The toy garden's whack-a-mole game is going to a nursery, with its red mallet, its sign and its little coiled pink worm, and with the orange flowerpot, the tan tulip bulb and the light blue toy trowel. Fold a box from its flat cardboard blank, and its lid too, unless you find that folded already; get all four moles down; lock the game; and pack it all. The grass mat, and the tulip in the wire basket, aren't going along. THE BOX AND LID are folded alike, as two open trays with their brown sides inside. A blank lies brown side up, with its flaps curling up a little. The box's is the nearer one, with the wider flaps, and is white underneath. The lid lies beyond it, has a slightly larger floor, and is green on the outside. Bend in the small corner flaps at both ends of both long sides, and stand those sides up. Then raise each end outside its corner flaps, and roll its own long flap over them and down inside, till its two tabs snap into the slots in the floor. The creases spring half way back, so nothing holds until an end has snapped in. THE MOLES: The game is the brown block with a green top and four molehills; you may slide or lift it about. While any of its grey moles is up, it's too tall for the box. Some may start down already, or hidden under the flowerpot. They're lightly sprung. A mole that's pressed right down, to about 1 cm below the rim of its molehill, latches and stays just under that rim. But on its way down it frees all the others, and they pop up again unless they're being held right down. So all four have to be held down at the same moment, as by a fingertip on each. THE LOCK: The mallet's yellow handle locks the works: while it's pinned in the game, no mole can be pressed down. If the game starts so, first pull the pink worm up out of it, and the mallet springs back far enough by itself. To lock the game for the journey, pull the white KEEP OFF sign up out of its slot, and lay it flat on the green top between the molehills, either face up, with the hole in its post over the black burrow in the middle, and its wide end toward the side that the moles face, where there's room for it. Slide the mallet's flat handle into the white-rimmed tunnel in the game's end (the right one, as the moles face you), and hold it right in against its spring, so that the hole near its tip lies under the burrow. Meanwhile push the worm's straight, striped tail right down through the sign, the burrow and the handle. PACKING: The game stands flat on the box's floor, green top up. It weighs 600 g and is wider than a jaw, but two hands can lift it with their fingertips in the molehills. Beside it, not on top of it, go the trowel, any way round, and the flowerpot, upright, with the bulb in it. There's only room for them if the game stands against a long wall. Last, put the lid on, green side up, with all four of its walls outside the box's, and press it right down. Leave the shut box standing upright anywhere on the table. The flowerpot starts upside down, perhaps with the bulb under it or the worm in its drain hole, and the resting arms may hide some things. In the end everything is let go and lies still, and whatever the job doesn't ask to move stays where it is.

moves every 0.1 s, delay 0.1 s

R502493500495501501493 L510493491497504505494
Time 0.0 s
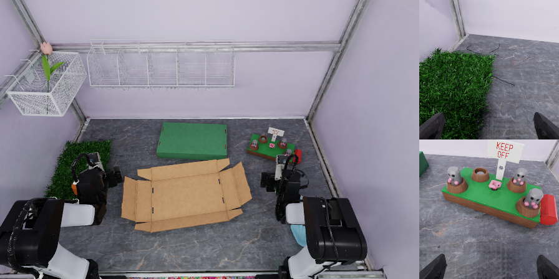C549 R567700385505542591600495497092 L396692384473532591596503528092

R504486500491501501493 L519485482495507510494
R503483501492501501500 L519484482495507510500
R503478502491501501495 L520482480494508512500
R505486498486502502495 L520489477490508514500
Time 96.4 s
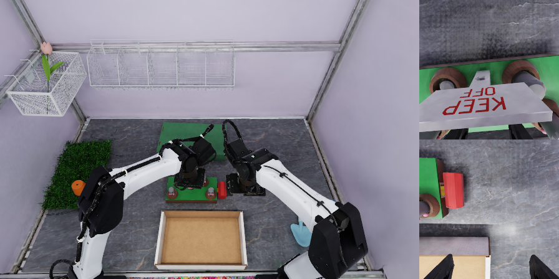C549 R529686353502598522600499499077 L484699368502597522599500488040

L498511501
L498511501
L498511501
L498511501
L498511501
L498510501
L499507500
L500502500
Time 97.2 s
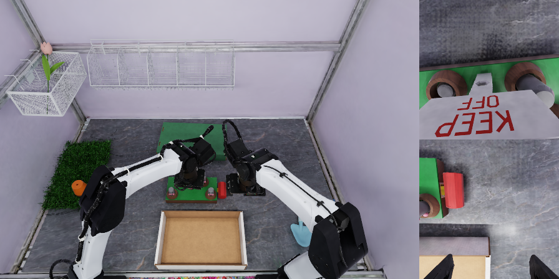C549 R529686353502598522600499499077 L483701368501598521599501488040

hold
L500501500
L500503500
L500505500
L500506500
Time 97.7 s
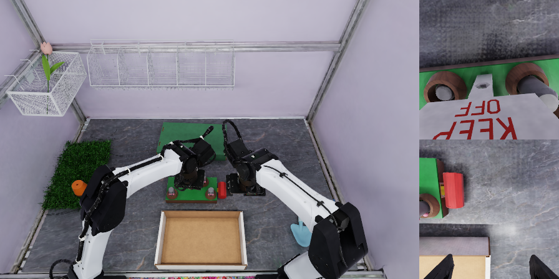C549 R529686353502598522600499499077 L483702368502598521599501488040

L500506500
L501506500
L501506501
L501506501
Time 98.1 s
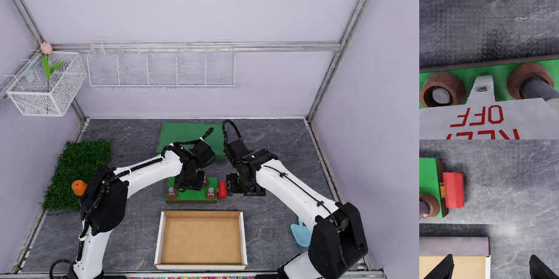C549 R529686353502598522600499499077 L483704368502598521599501488040

L500504500
L500503500
hold
hold
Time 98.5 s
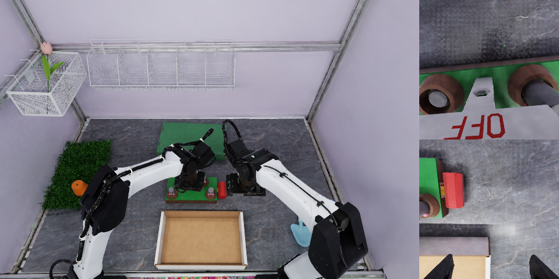C549 R529686353502598522600499499077 L483705368502598521599501488040

hold
hold
L500500500500500500492
L500500500500499500492
L500499500500499500484
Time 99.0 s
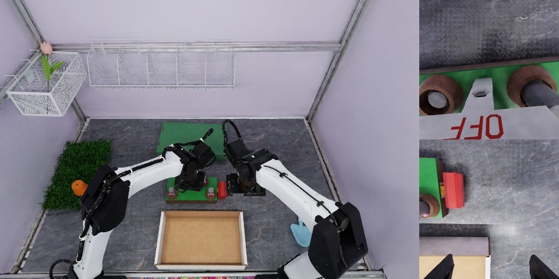C549 R529686353502598522600499499077 L483705368502598521599501488033

L500499500500500500484
L500498500500500500484
L500497500500500500486
L500497500500500500492
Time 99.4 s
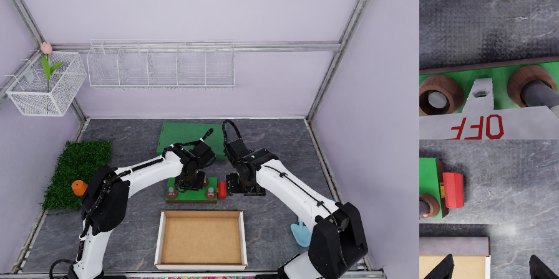C549 R529686353502598522600499499077 L483705368502598521599501488023

L500498500500500500492
L500497500500500500492
L500497500
L500497500
L500498500
L500498500
L500498500
L500498500
L500498500
L500498500
L500498500
L500498500
L500498500
L500498500
L500498500
L500498500
L500498500
L501498500
L501498500
L501498501
L501498501
L501498501
hold
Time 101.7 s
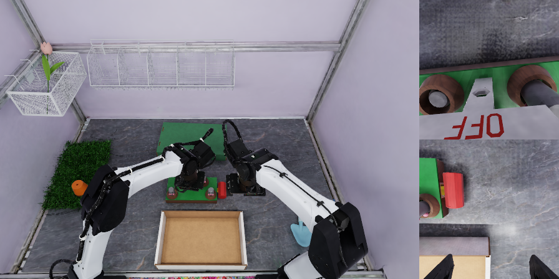C549 R529686353502598522600499499077 L483704368502598521599501488023

L500497500
L500495500
L500493500
L501491500
L500491500
L500491500
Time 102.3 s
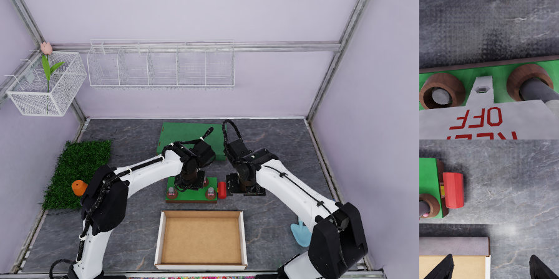C549 R529686353502598522600499499077 L483703368501598520599501488023

L500491500
L500490500
L500492500
L500494500
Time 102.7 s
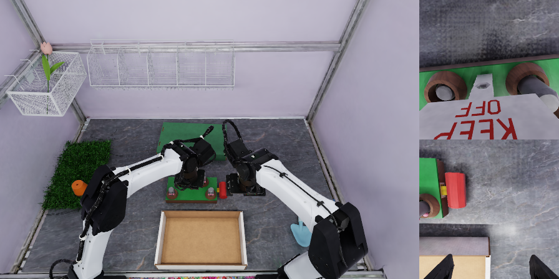C549 R529686353502598522600499499077 L483701368501598520599501488023

L501495500
L501496500
L501495500
L501495500
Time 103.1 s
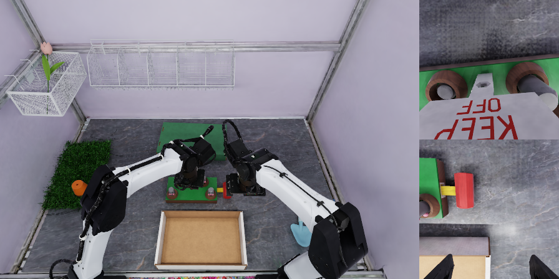C549 R529686353502598522600499499077 L483701368501598520599501488023

L501495500
L501495500
L501495501
L501496501
L501496500
L501496500
L501496500
L501496501
L501496501
L501496500
L501496501
L501496501
L501496500
L501496500
L501496501
L501496500
L501496500
L501496500
L501496501
L501485500
L501474501
L501465501
L500462500
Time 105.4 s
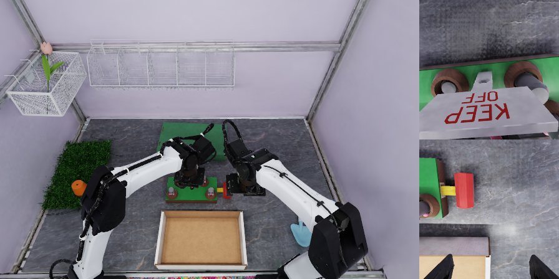C549 R529686353502598522600499499077 L484696369502598521599501488023

L497474497
L496486495
R491498503500501500505 L480495495
R481496507500501500505 L467495497
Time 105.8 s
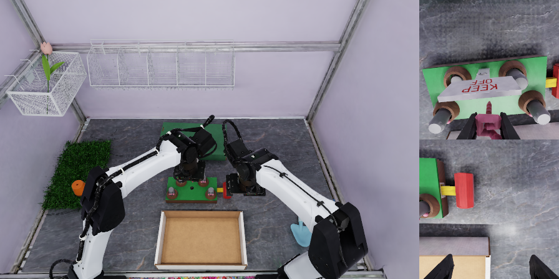C549 R529686353501598522600499499079 L483690369501598520599501488023

R480496507 L467494498
R477498507499501499506 L465491502
R478500505497501498506 L467491503503501497490
R481500505498501498500 L473495501502502498490
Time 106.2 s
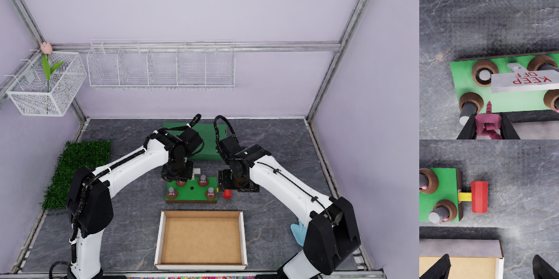C549 R521683356500597524600501499086 L470689368499598518599502490023

R475501506497501498500 L472496502503502498490
R470502506497502497500 L472497501503502498490
R470503507497502497500 L475498498503502498490
R468504507496502497500 L473496500503502498490
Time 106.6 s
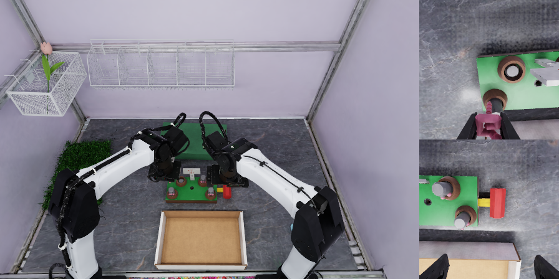C549 R511681360499597524600501500086 L460689368499598518599503490023

R469504507496502497500 L472496500503502497490
R472503507496502497500 L475497500503502497490
R470505505496502497500 L473498499503502498490
R472505503495502496500 L475498500503503498490
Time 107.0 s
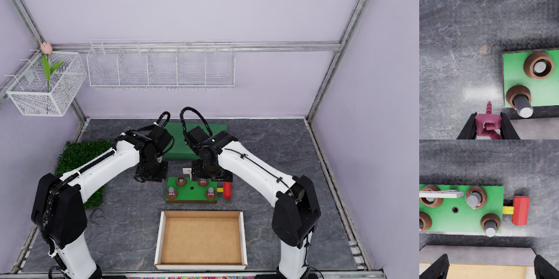C549 R500680364498597523600502499086 L450688368500598518600502491023

R472506504496502496500 L476499499503503498490
R483508501496501496500 L484498501503502498490
R489509499496501495500 L488499500503502498490
R492508499496501495500 L491499500503503498490
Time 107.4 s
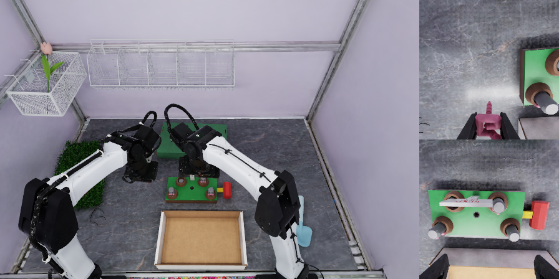C549 R491679366498598522600502499086 L443688367500598519599502490023

R488507501496501495500 L489500499502502498490
R489509499496501495500 L489499500502501498490
R492511498496501495500 L492499501502501498490
R495512497496500495500 L493499500502501499490
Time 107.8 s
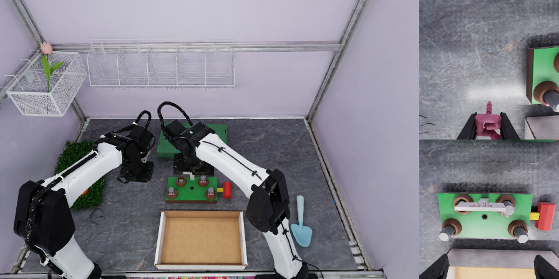C549 R486678368498598522600503498086 L439688367500598519599502490023

R496510498497500495500 L494499500502502499490
R494510499497500496500 L494499499503501499490
R493510499497500496500 L493499499503501499490
R496511497497500495500 L495500499502501498490
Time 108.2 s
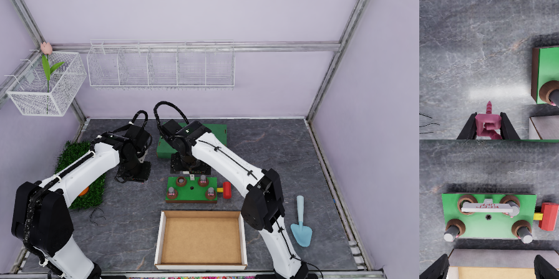C549 R484678368498598521600503498086 L437688367500598518599502489023

R499512496497500495500 L498499501502501498490
R502512495497500495500 L500500501502501498490
R502512497497500496500 L501500501503501499490
R502511498497501496500
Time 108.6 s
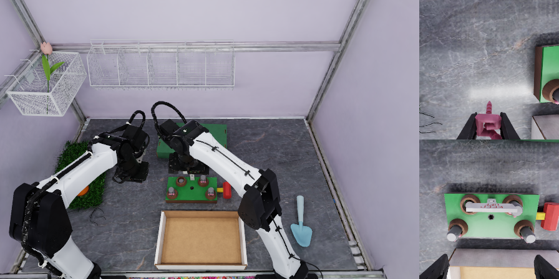C549 R483678368498598521600502498086 L436688367501598518599502489023

R502511498497500496500
R502511498497500496500
R502512498497500496500
R501512498497500496500 L502499501
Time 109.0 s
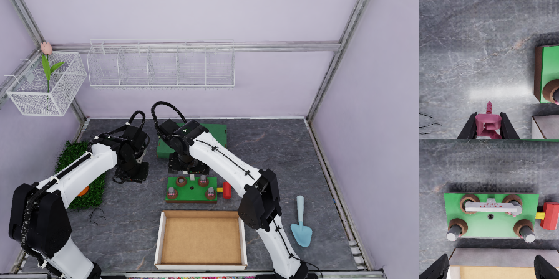C549 R484678368499598521600502498086 L436688367501598519599501489023

R501512498498500496500 L502499501
R501512498498500496500
R501512498498500496500
R501512498498500496500
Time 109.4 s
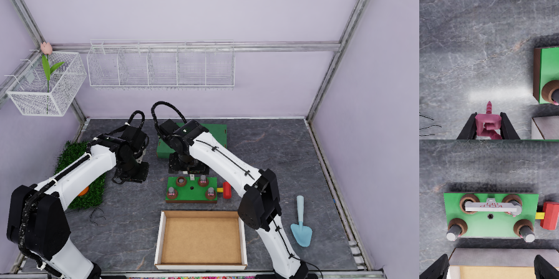C549 R484678368499598521600502498086 L436688367501598521599501489023

R501512498498500496500
R501511498498500496500
R501509498498500497500
R502505498
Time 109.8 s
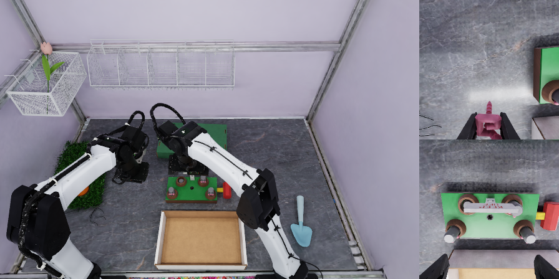C549 R483680368501598520600499498086 L436688367501598521599501488023

R502502499
R502501499
R502501499
R502501499
R502501499
R502501499
R502501499
R502501499
R500507510
R499513519498500499500
R499513519
R500512520
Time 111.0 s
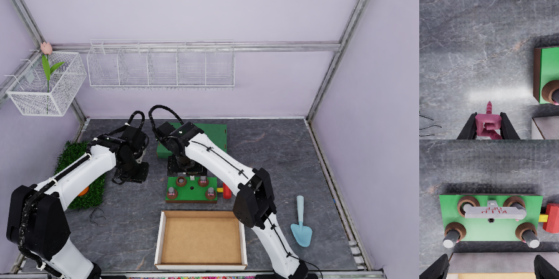C549 R482684371502598519600498498086 L436688367501598521599501488023

R503508517
R500504518
R500505515
R500507510498498501495
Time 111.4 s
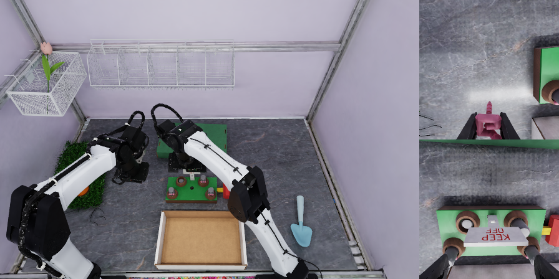C549 R482687376503598519600497497086 L436688367501598521599501488023

R501508505497498501495
R501508502497499502500
R500508501497499502500
R500510501497499502500
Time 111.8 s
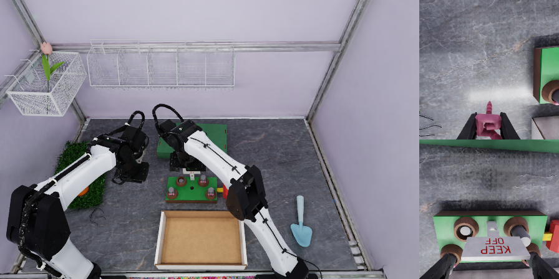C549 R483690377504599516600496498082 L436688367501598521599501488023

R498508503498499503500
R498506503499499503500
R498504503499499503500
R498502503499499503500
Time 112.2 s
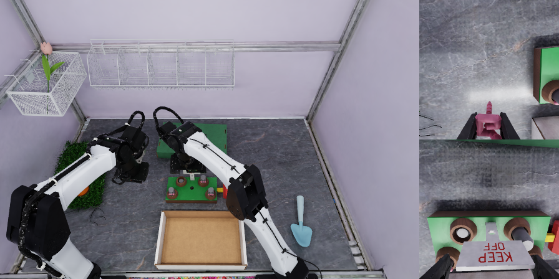C549 R483692376505599515600496498082 L436688367501598521599501488023

R498499503500499503500
R498499503500499503500
R499499503500499503500
R499499502
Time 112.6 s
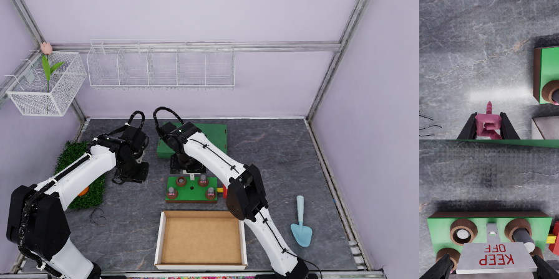C549 R482692377504599516600496498082 L436688367501598521599501488023

R499499502
R499498502500500503500
R499497503500500503500
R499497502500500503500
R499496502500499503500
R499497502500499503500
R499497502500500503500
R499496502500500503500
R499496502500500503500
R499496502500500503500
R499496502500500503500
R499496502500500503500
R499496502500500503500
R499496502500499503500
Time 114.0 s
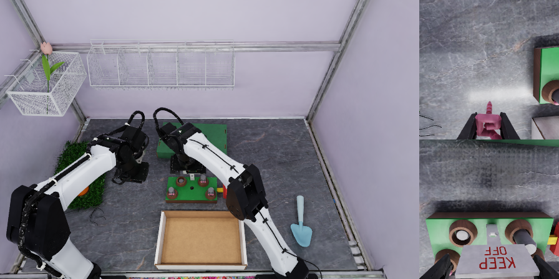C549 R482693377504599515600496498082 L436688367501598521599501488023

R500496502
R500496501
R499496500
R499495500
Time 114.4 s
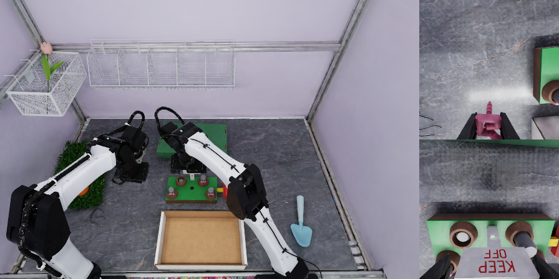C549 R482693377503599515600497499082 L436688367501598521599501488023

R499495500
R499495500
R500496500500500501495
R501496500500500501495
R501496500501500501492
R501496500501500501492
R501496500501500501492
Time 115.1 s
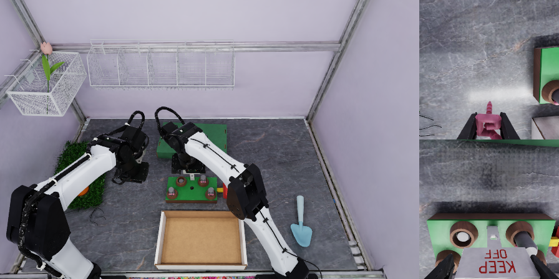C549 R483694377503599514600497498072 L436688367501598521599501488023

R501493500501500501492
R500492501501500502492
R500492500501499502492
R499492500502499502492
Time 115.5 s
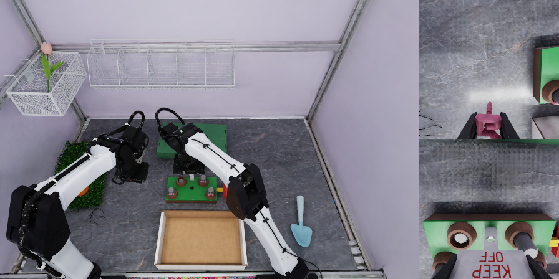C549 R483694377503599514600497498065 L436688367501598521599501488023

R499492500502499501495
R499492500501500502495
R499492500501500501506
R499492500
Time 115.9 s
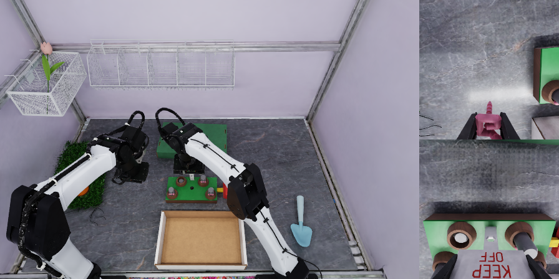C549 R483694377503599514600497499065 L436688367501598521599501488023

R499492500
R499492500
R500492501
R499493501
R499495500
R499496501
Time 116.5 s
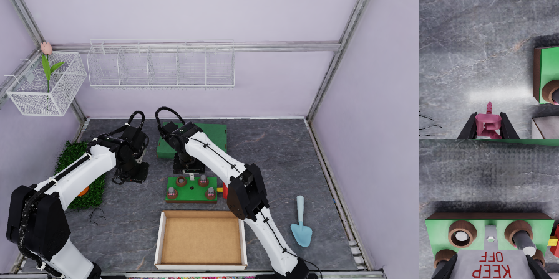C549 R483693377503599514600497499065 L436688367501598521599501488023

R499497501
R499497501
R499498501
R499497501
R499498501
R499498501
R499498501
R499498501
R499498501
R499498501
R499498501
hold
R499491500503500501500
R499484499505500501500
R499475499509500501500
R500466500513500501500
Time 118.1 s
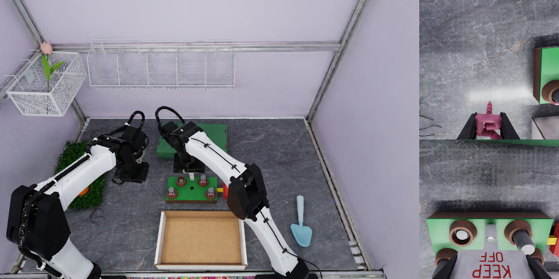C549 R483691377502599515600498499065 L436688367501598521599501488023

R501471501512500500500
R501482503509501499500
R502496502504501498500
R502505502502501497500
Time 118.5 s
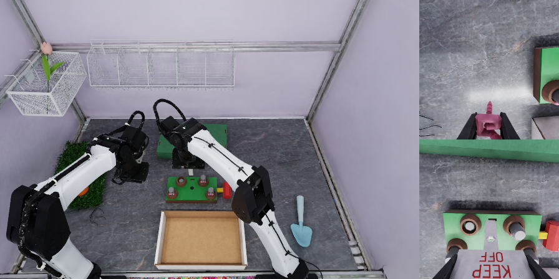C549 R483683377500597524600500499065 L436688367501598521599501488023

R502505501
R502505501
R501505501
R501505500
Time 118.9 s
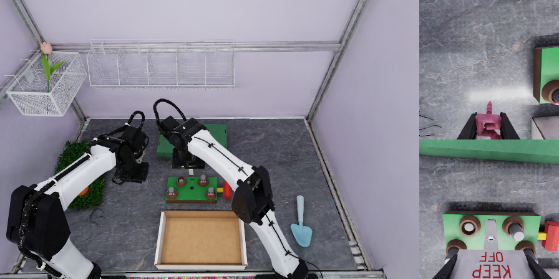C549 R483683377500597525600500499065 L436688367501598521599501488023

R501505500
R501505500
R501505500
R501505500
R501505500
R501505500
R501505499
R501505499
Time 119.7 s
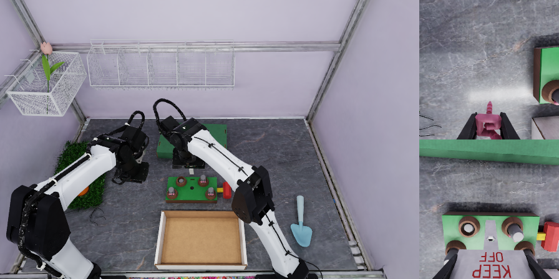C549 R483683378501597525600499499065 L436688367501598521599501488023

R500504499
R500502499
R500502500
R500502500
R500502499
R500502500
R500502499
R500502499
R500502499
R500504495507501499500
R500505490514501499500
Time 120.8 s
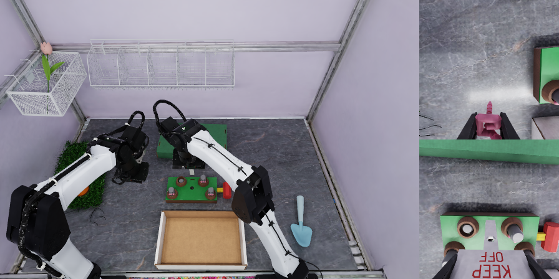C549 R483684377502597526600498499065 L436688367501598521599501488022

R498502487520500500500
R492492493527500503500
R489490502529501506500
R492495506529502505500
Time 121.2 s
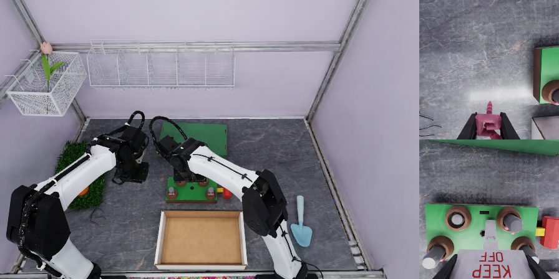C549 R485688369505591541600494502065 L436688367501598521599501488022

R494501507528503505500
R495503506527503504500
R494502502521503505500
R493504500514503505500
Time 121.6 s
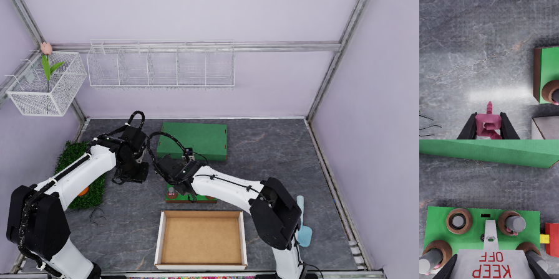C549 R484691366504580560600494501065 L436688367501598521599501488022

R494508496508503504500
R496512491505502504500
R497517488502501503500
R497522487
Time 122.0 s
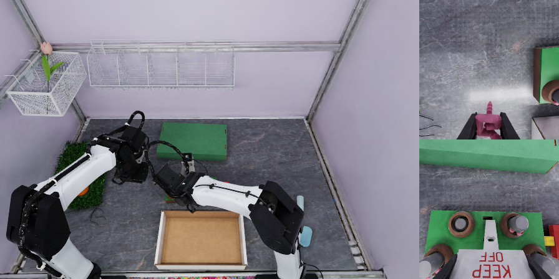C549 R484692366504574567600497498065 L436688367501598521599501488022

R497526485
R497530484496499501500
R498530485495498500500
R498533485493498500500
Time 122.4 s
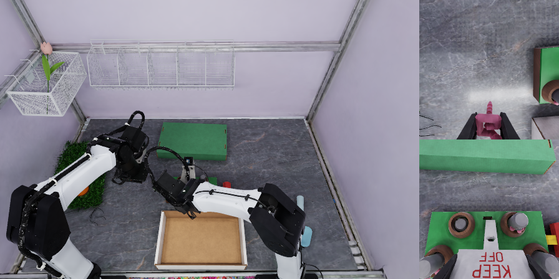C549 R484693365505570572600498495065 L436688367501598521599501488022

R498535485491497499500
R498537485490497499500
R498539485490496499500
R498542485489496499500
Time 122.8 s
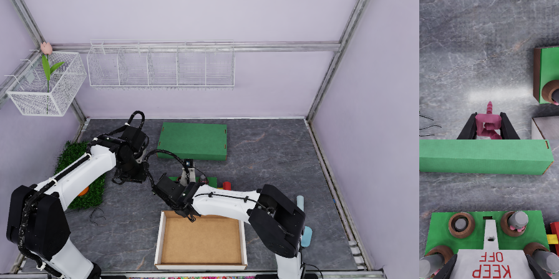C549 R484693364505568573600499494065 L436688367501598521599501488023

R498544484488496499500
R499543485488496498500
R499542485487496498500
R499542484487496497500
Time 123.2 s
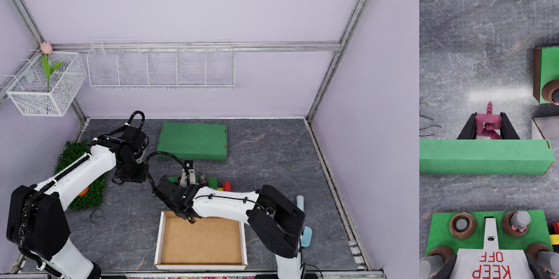C549 R483694364504567575600500494065 L436688367501598521599501488023

R500541484487496497500
R500542484486495497500
R500542484486495497500
R500542484486495497500
R499541484486495497500
R500541484486495497500
R499534486488496497509
R498526487490496497500
R497519488492496497500
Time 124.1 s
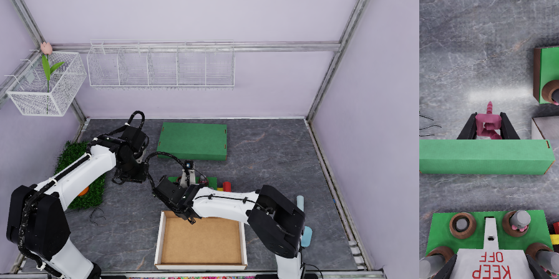C549 R483694364504567574600501494066 L436688367501598521599501488023

R496511490495496497500
R496511491495496497500
R495511491495496497500
R496511492495497498500
